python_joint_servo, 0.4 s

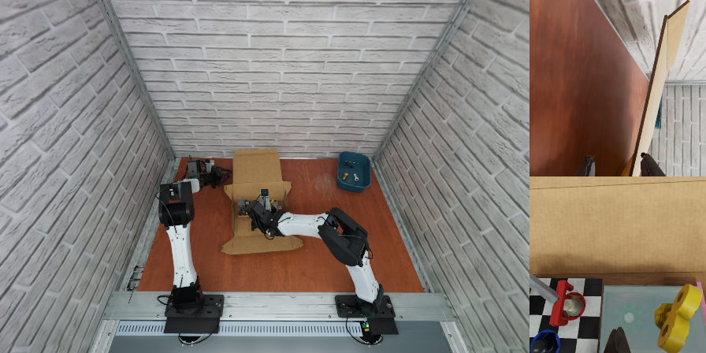R joints 56 122 79 -8 36 40, 371 65 58, 76 9 -64, 7 -100 -5, 0. L joints 8 137 91 6 57 -47, 569 239 68, 53 -77 -35, 9 -36 93, 31. Camera -124 64 901, 63 -1 -78, 0 -100 1
right.servo_j([0.969, 2.135, 1.379, -0.139, 0.624, 0.695])
right.gripper.move(0.000)
left.servo_j([0.145, 2.387, 1.588, 0.108, 0.994, -0.824])
left.gripper.move(0.031)

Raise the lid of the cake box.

right.servo_j([0.963, 2.160, 1.362, -0.189, 0.599, 0.698])
left.servo_j([0.085, 2.352, 1.541, 0.191, 0.941, -0.859])
left.gripper.move(0.032)
